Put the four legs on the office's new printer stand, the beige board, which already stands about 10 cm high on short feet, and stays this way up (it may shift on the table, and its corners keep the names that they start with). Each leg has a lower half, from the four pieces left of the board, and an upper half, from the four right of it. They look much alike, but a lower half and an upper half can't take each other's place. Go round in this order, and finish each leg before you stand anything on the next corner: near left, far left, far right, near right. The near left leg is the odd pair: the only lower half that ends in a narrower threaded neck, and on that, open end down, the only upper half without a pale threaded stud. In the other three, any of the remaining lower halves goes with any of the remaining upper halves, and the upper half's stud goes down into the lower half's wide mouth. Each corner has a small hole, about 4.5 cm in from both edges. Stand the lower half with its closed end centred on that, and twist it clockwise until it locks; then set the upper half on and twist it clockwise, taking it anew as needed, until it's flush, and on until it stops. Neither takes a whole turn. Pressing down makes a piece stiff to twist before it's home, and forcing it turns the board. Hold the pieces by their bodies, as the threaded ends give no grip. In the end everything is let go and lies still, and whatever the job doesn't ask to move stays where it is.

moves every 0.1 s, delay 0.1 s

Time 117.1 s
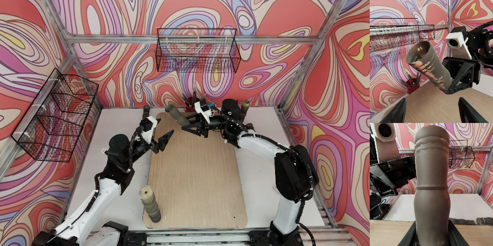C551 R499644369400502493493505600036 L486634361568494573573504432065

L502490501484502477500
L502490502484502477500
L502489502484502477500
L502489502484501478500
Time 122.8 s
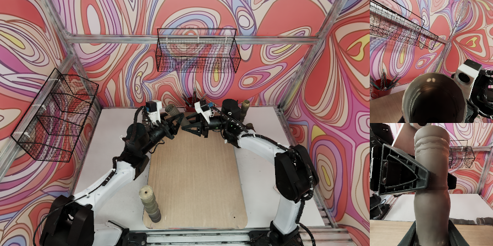C551 R499644369400502493493505600036 L497629372567488573565461434036

R500499500500500500530 L500502500
R500499500500500500518
L500496499
L500495499
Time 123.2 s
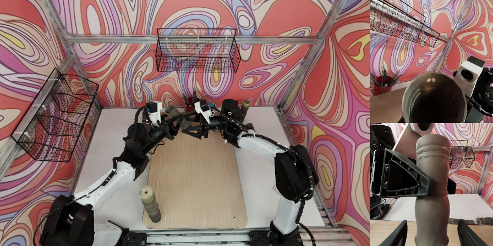C551 R499644369400502493493505600065 L497631372567490574565460435036

L500495499
R512499501 L500495499
R525500502 L500495499
R537501503500501499500 L496501504498496502500
R543502503500502499500 L492507508495492506500
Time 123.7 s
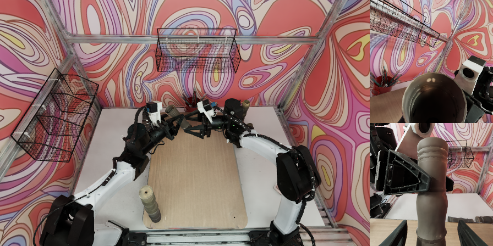C551 R503644370400502493493505600065 L497631373567490574565460436036

R541507506499507499500 L487514512490488509500
R538514509497512498500 L484515514489485512500
R535519515496516497500 L482512515489483513500
R534520521497519497500 L481511515489483514500
